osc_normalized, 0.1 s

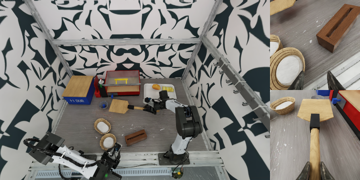R 334 -133 87, 13 84 -53, 99 -15 0, 19. L 45 68 77, 75 -28 -60, -49 -85 -20, 41. Camera -120 -47 884, 63 -1 -78, -2 -100 0

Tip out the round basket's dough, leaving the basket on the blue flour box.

[0.000, 0.000, 0.000, 0.000, 0.000, 0.000, 1.00, 0.000, 0.000, 0.000, 0.000, 0.000, 0.000, 0.09]
